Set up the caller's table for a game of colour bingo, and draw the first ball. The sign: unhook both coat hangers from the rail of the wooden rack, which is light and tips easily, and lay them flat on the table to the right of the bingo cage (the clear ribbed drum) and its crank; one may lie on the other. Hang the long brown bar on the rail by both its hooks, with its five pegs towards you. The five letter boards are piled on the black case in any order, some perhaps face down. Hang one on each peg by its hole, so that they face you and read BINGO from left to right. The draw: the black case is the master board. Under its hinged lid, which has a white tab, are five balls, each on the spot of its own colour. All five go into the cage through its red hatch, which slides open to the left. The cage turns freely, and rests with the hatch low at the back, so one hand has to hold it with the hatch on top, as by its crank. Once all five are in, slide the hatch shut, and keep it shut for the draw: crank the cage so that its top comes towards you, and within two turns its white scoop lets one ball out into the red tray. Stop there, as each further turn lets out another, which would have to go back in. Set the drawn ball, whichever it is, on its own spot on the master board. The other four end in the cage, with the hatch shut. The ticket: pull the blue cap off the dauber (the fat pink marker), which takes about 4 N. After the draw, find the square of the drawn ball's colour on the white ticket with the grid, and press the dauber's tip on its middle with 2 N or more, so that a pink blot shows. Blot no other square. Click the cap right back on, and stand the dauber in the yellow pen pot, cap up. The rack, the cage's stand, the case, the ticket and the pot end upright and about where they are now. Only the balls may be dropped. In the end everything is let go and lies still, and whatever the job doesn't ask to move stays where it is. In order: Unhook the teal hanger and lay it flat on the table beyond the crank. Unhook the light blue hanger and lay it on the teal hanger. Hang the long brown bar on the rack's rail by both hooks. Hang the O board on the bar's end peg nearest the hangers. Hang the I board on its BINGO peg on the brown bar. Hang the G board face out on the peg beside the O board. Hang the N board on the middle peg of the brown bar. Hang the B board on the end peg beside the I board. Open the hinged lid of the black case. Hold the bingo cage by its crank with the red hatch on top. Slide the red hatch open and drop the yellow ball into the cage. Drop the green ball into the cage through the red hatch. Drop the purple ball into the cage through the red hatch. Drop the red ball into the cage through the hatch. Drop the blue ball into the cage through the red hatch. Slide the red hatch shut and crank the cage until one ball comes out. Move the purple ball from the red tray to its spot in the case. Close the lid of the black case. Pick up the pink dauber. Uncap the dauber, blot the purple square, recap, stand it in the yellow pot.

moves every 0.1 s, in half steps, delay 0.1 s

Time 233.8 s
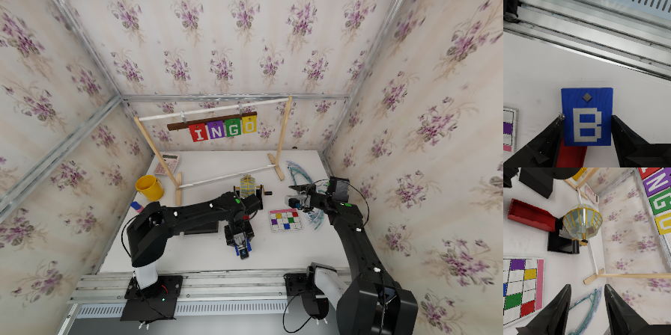C550 R539649344432545558503423564046 L491685301515595473405507470063

R445544519496488496500 L490448527505470472490
R472524517 L495450528505468466490
R496514510 L493448533507466462490
R500514503 L486442537508460457490
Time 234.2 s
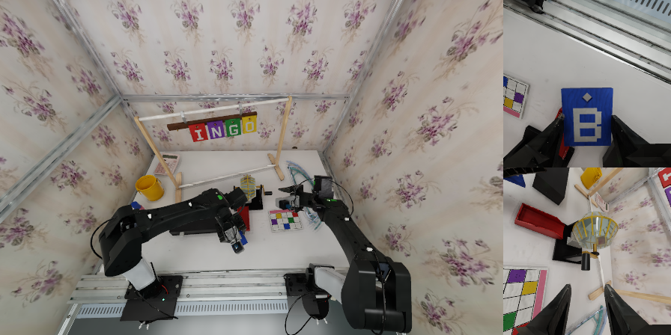C550 R530657345426548548494426567046 L486678305528594480412517455063

R500516497494502500500 L489432545512458453490
R499516496493502502500 L492430545513458452490
R498518493493502502500 L492432545512458453490
R497516494493502502500 L492432548513458452490
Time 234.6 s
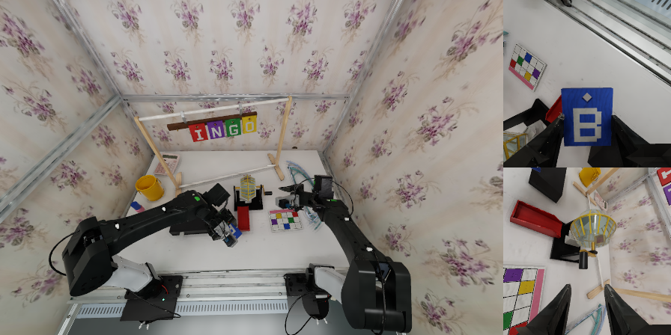C550 R530657346427548549495425566046 L479672311547588493429533437063

R499510496 L492432548513458452490
L491430550513458452490
L492426551515458450490
L491424552516458452490
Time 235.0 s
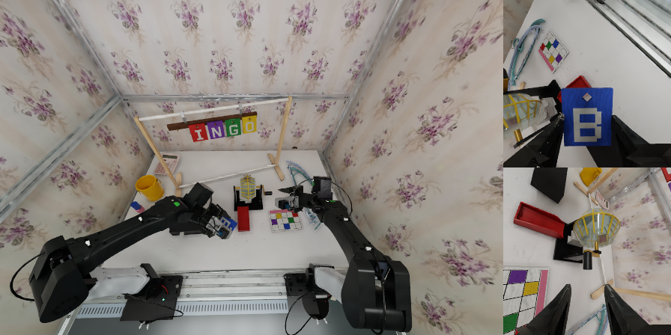C550 R530659346427549548496427568046 L474666316561579510452546426063

L488422552518458450490
L488420552519458452490
L485420555519458452490
L485418555521458450490
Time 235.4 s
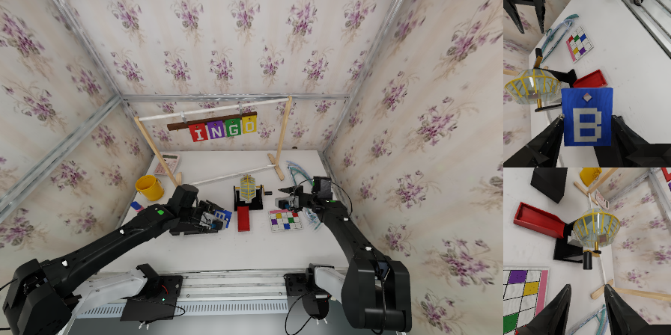C550 R530659346427549548496427568046 L469660322569567528478556420063

L480416558522456452490
L477414558523456453490
L474408561525454454490
L471408561525452454490
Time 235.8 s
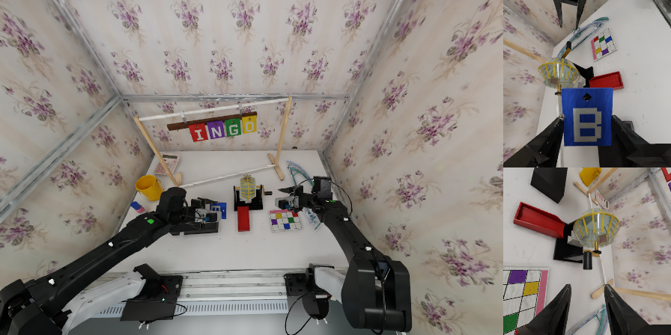C550 R530659346427549548496427568046 L464654327572553545505560420063

L468408561526452453490
L465408561528450454490
L460406561528450454490
L458400560529448453490
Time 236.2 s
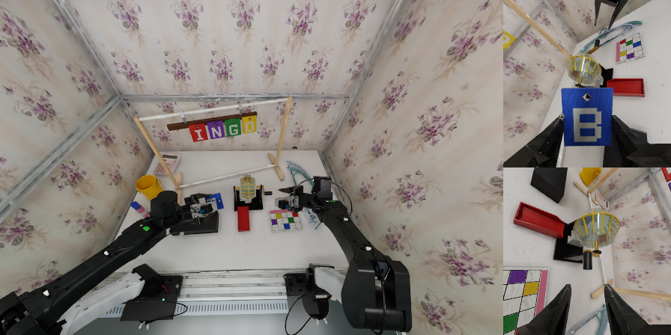C550 R530659346427549548496427568046 L460649333567540562532561427063

L456398560529448453490
L453396557529448453490
L453396554530448454490
L451396550532448453490
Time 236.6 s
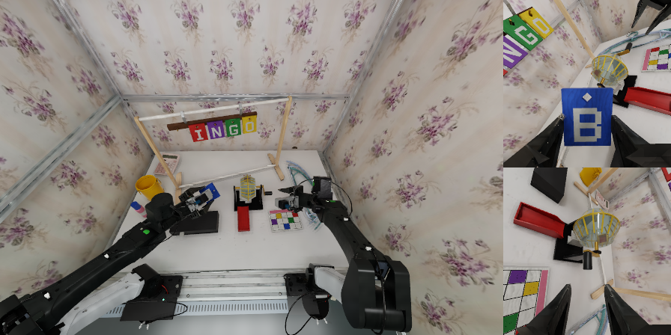C550 R530659346427549548496427568046 L455644339558528576553558438063

L450398549532448453490
L450400546529448453490
L448402545529448453490
L445398542529448453490
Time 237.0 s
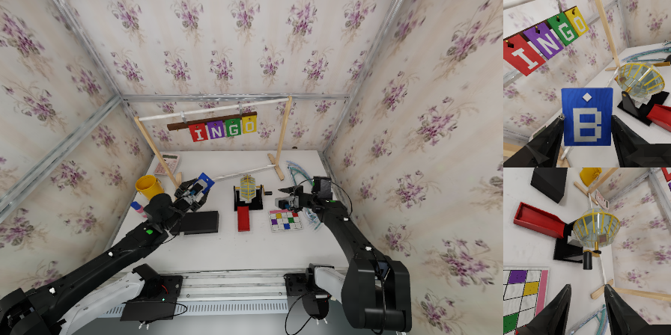C550 R530659346427549548496427568046 L448637347539514591576550459063

L444392540530448451490
L444384538532446450490
L444376538536446449490
L443376536536446449490
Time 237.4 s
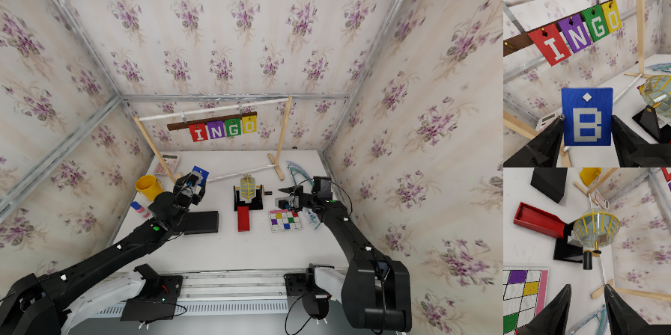C550 R530659346427549548496427568046 L443634352521508597588542478063

L440380533536446449490
L438384532535448450490
L440388528535448450490
L440396531532454453490
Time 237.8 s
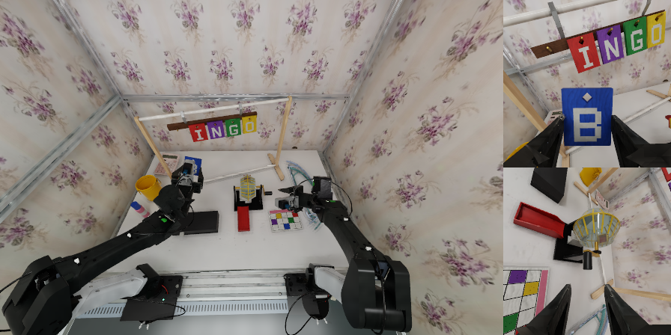C550 R530659346427549548496427568046 L437626358498499600596528503063

L442406531529460459490
L451420522528468466490
L458432520524478473490
L462442519520484480490
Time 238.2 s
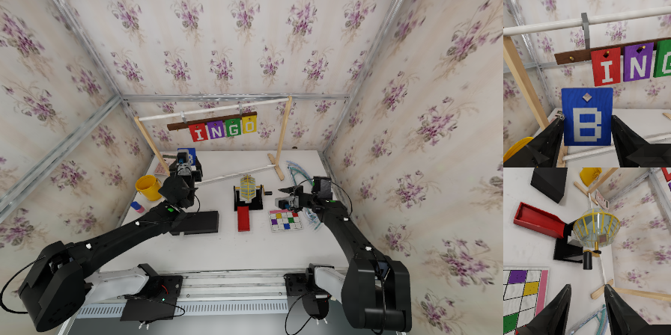C550 R530659346427549548496427568046 L433619364479494598597513521063

L466442520520488483490
L472444517520492486490
L476450516517494488490
L478448514517496488490
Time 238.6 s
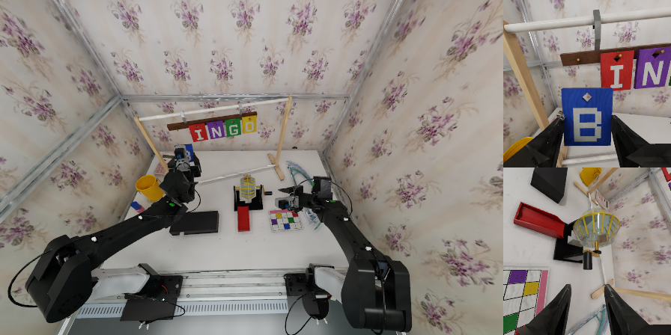C550 R530659345427549548496427568045 L429618368473494596596509527063

L479446513518496490490
L482446516518498490490
L486452512517498491490
L489450506518498490490
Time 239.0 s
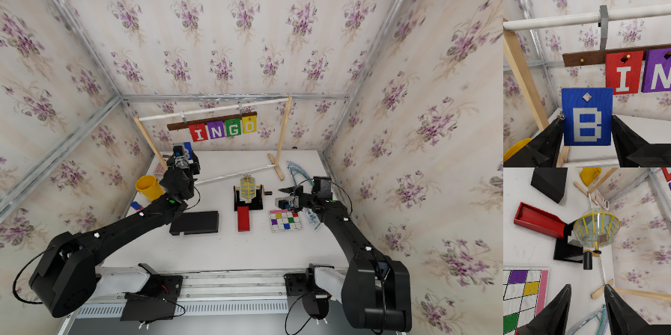C550 R530659345427549548496427568045 L427618370471494596595508529063

L490448499518498490490
L489446497518500490490
L489446497518500490490
L489446497518500490490
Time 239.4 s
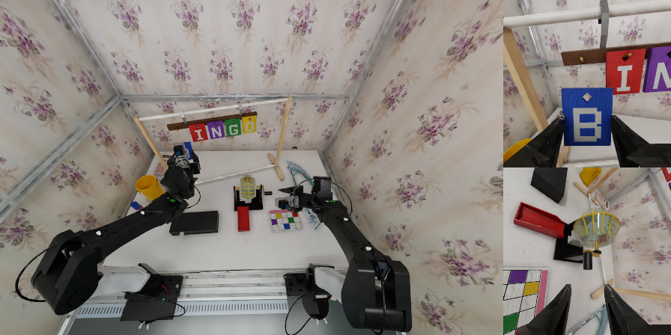C550 R530659345427549548496427568045 L427618371471494596595508529063

L490450496517498491490
L491460494514498494490
L494474494510500496490
L494486494
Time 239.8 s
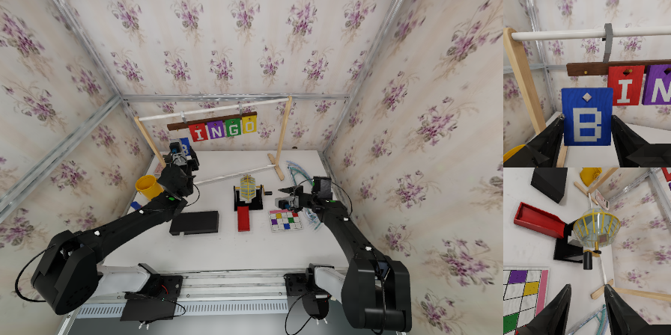C550 R530659345427549548496427568045 L427613371471489595595503530063

L497494497
hold
L503506500
L501506501
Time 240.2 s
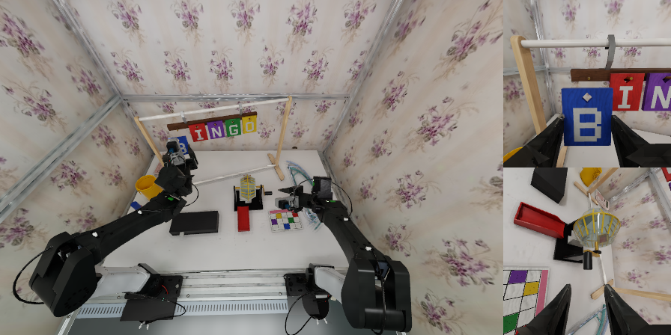C550 R530659345427549548496427568045 L426611370470487595595501530063

L501506501
L501506501
L500506500
L500506500
L500506500
L500506500
L500506500
L500506500
L500506500
L500504500
hold
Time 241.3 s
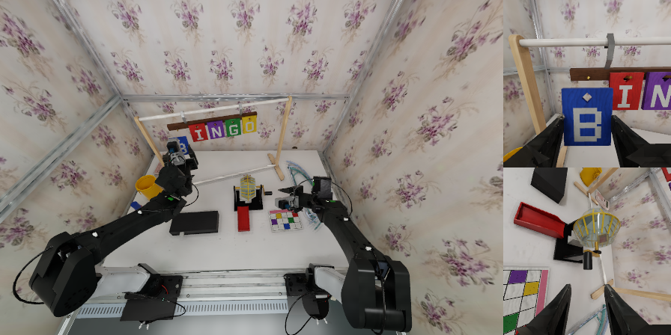C550 R530659345427549548496427568045 L426611371471487595595501530063

hold
L497488511
L495474523
L492466531
L495462537
L499486538
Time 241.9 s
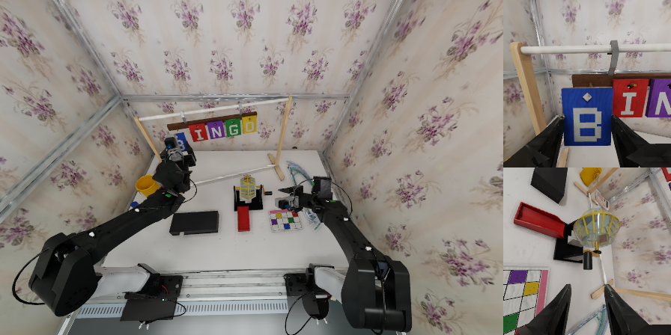C550 R530659345427549548496427568045 L424607373470486594595501531063

L502506541
L505512532
L502508530
L502500527
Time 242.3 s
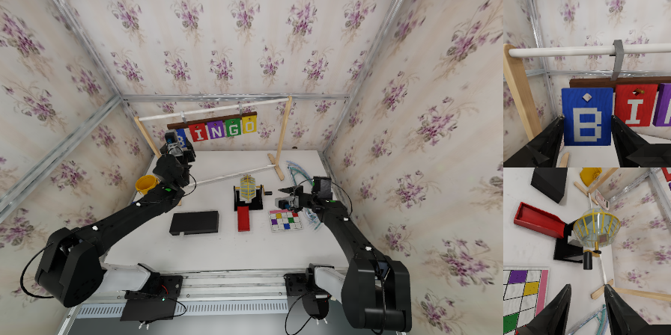C550 R530659345427549548496427568045 L423607377470488595595503530063

L500498528
L500498528
L502500527
L500498528
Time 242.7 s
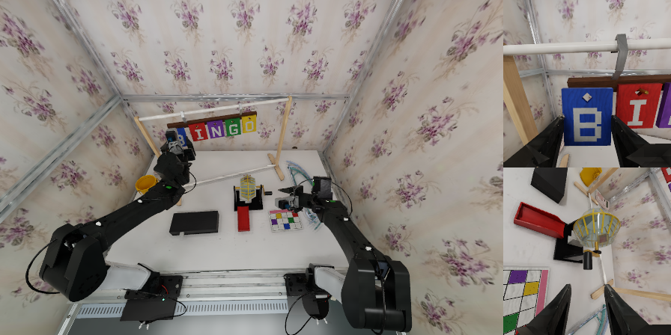C550 R530659345427549548496427568045 L423608380470488595595503530063

L502498524
L503496520
L503496514
L504496513
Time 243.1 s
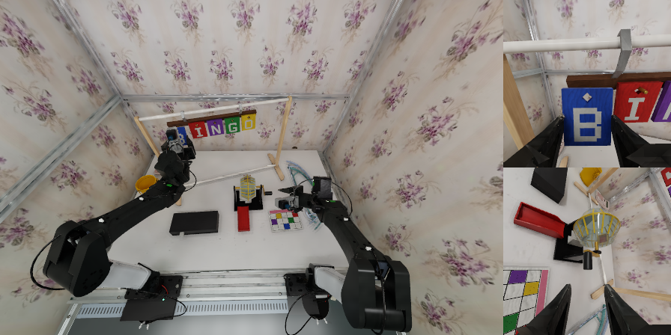C550 R530659345427549548496427568045 L422608381471488595595504530063

L504496513
L503496511
L502496510
L500498506
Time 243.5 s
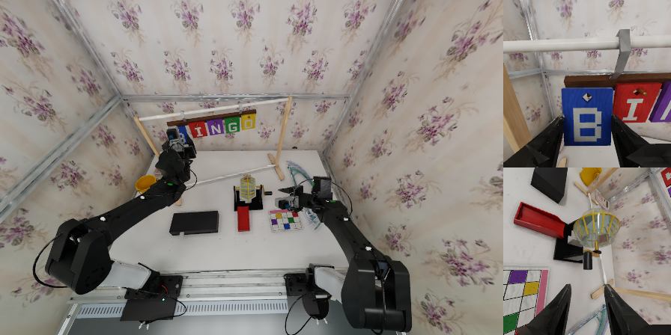C550 R530659345427549548496427568045 L423608383471488595595503530063

L499496501
L500494500
L499494499
L499496499
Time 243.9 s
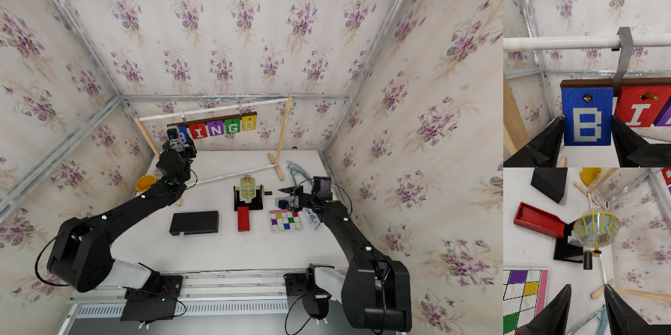C550 R530659345427549548496427568045 L423608383471488595596502530063

hold
hold
hold
hold
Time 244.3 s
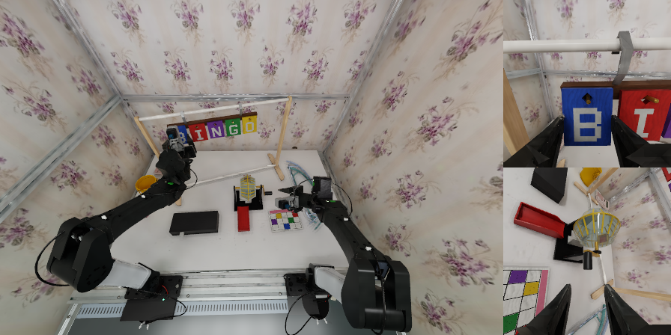C550 R530659345427549548496427568045 L423608383471487595596501530063

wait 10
L500500500499498501514
L500500500499498501511
L500500500499498501508
hold
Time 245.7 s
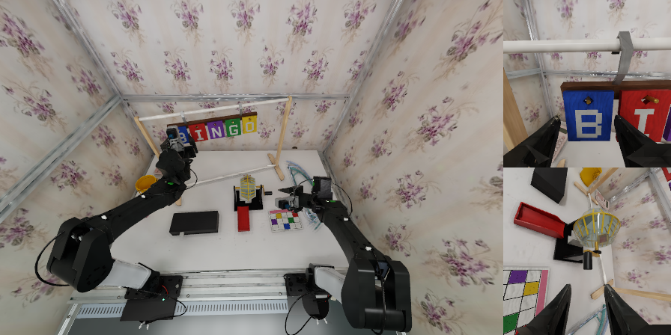C550 R530659345427549548496427568045 L423608383471487595596501530074

hold
hold
L508494480
L515488459
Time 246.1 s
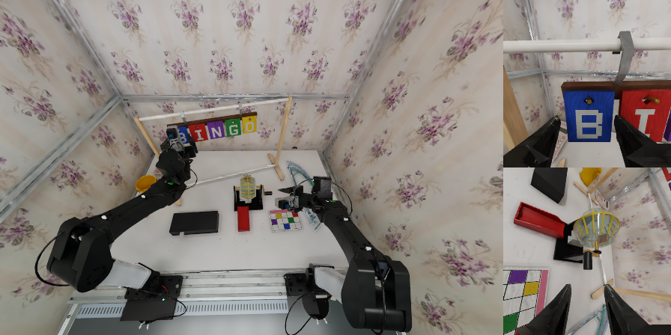C550 R530659345427549548496427568045 L422608383470488595595502530074

L516486432497500500506
L521486409494502500506
L513498421492502500500
L502530429480500500495
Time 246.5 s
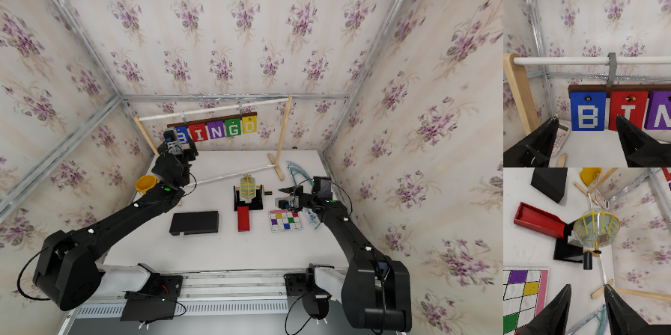C550 R530659345427549548496427568045 L425604375471487595596500530079

L496564435470502502495
L498584436465504502500
L496590435462504499494
L493594435462504496494
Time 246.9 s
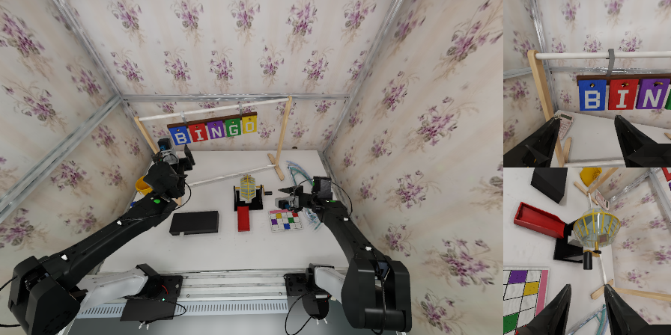C550 R530659345427549548496427568045 L425605364472493596596501528075

L493602432459506496500
L494586452466504498500
L495588451465504499494
L495592445463504498494
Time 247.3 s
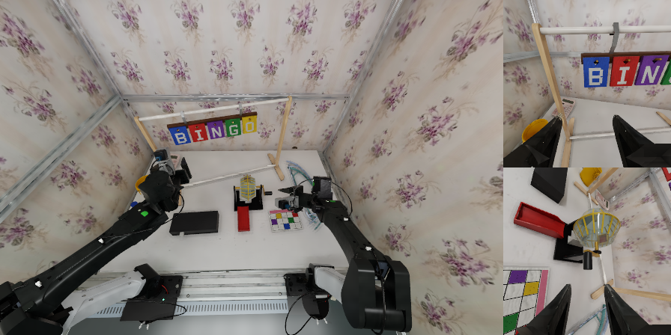C550 R530659345427549548496427568045 L424613355475507596597502525070

L493602432459506496500
L492580445469504498500
L492584445466504498493
L495592442463506498493
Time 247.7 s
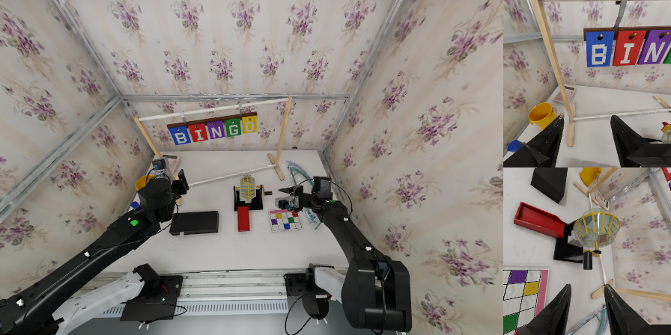C550 R530659345427549548496427568045 L422622346477522595597503523063

L493602429458508498500
L494584444467506499500
L494586441466506498494
L493592438463506498494
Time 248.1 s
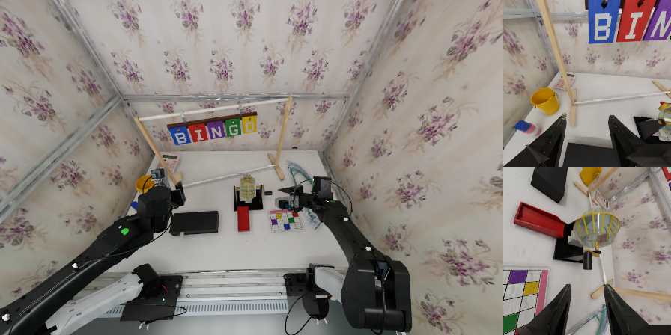C550 R530659345427549548496427568045 L421630338480535592598504520057

L493600427458508498500
L492580442467506499500
L492582439465504499494
L491588435463504498494
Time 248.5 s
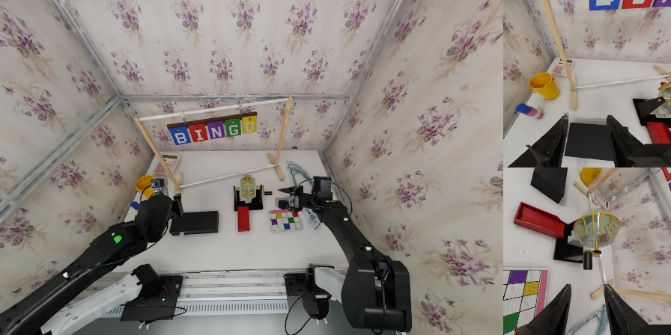C550 R530659345427549548496427568045 L421638331484547587599504516052

L489596422459506496500
L488582438467504499500
L488580435467504499493
L489582431465504499493
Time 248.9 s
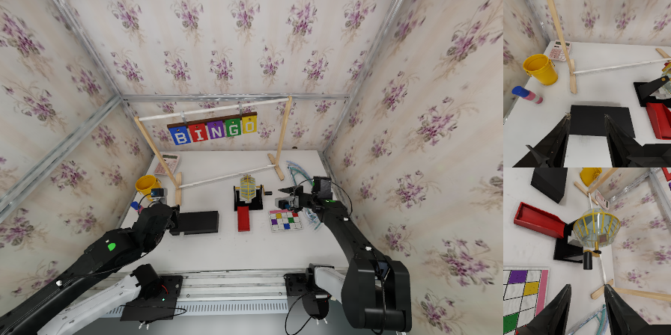C550 R530659345427549548496427568045 L420647322488558580599503513046

L489590425459506499500
L486576437466504500500
L485568444469502500494
L488562446472502500494
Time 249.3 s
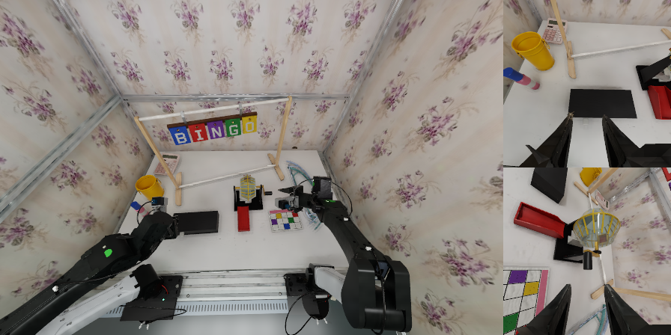C550 R530659345427549548496427568045 L419655315491569572599502510040

L488558449475502500500
L489554453477502500500
L487548459479502502500
L488544463482502502500
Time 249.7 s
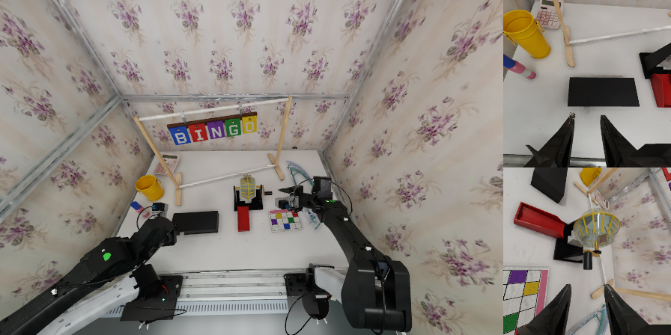C550 R530659345427549548496427568045 L419660310494575566600501509036

L490540468483502503500
L488540469485500504500
L490538470485502504500
L488538469486500503500
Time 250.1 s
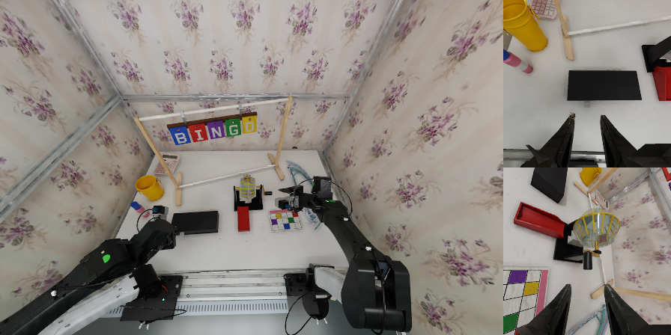C550 R530659345427549548496427568045 L418663307495577563600500507036

L488532475487500504500
L490528479489500503500
L490524482490500504500
L490524485490500504500
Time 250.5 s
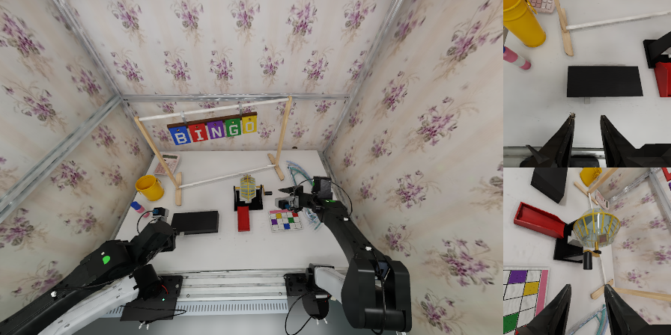C550 R530659345427549548496427568045 L418664305496579561600500507036

L490522485492500506500
L488522486492500506500
L490518487493500504500
L493512490
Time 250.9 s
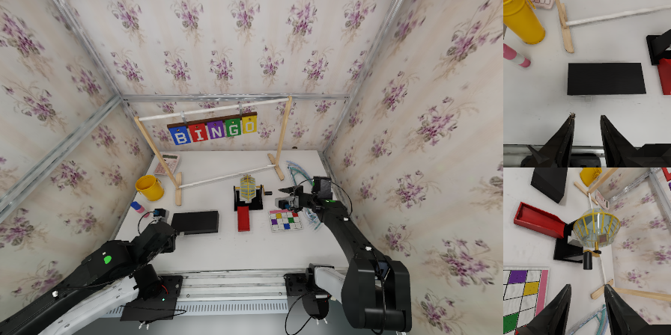C550 R530659345427549548496427568045 L418666304495580559600501506036

L497506494
hold
hold
hold
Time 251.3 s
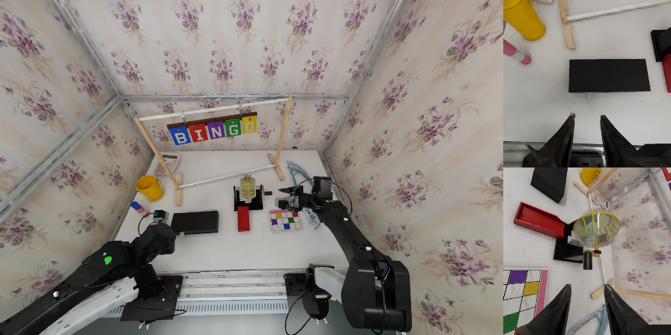C550 R530659345427549548496427568045 L417667303494581558600502507036

hold
L504528504
L507556507
L509574511
L516566518506500494500
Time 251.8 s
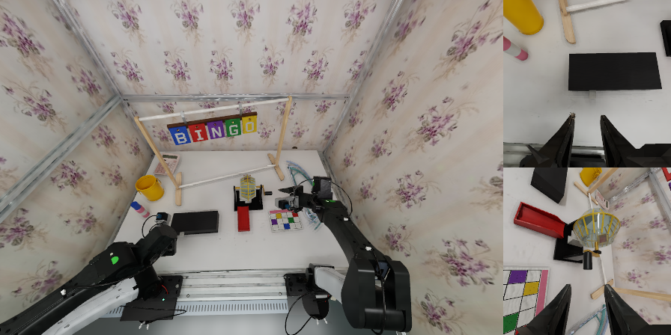C550 R530659345427549548496427568045 L416674303492583556600505507036

L520534522508500491500
L520524528511502491500
L519520532510502493500
L513520527507500496500
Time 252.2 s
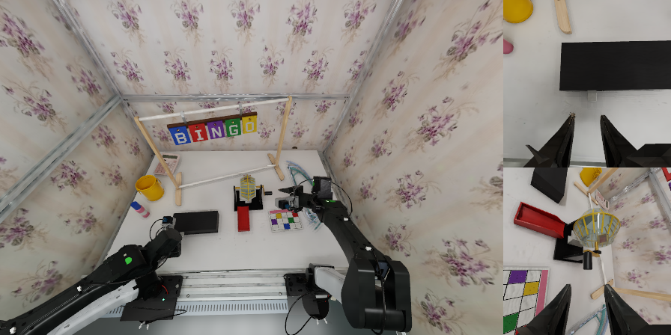C550 R530659345427549548496427568045 L417683304493582556600504507036

L512518525506502497500
L512514528506502497500
L509516528506502497500
L509508523
